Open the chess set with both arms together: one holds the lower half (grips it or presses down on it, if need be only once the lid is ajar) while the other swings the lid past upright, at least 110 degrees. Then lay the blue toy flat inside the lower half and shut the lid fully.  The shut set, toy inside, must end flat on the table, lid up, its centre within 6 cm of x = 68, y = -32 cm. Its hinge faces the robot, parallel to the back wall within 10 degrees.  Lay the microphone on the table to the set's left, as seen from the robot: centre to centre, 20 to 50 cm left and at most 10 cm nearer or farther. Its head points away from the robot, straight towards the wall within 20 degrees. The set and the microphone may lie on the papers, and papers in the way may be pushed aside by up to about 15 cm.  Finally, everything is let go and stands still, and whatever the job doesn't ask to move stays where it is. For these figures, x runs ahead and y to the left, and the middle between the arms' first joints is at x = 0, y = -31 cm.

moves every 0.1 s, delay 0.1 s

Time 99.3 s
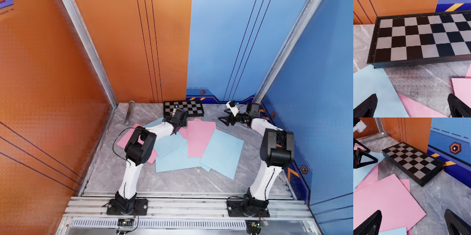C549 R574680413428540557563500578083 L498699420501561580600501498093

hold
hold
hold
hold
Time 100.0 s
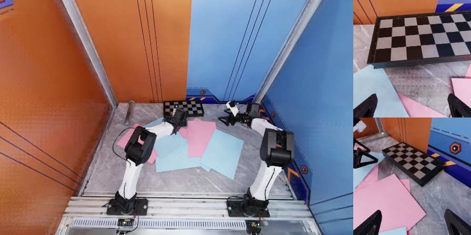C549 R574680413428540557563500578083 L498699420501561580600501498093

done
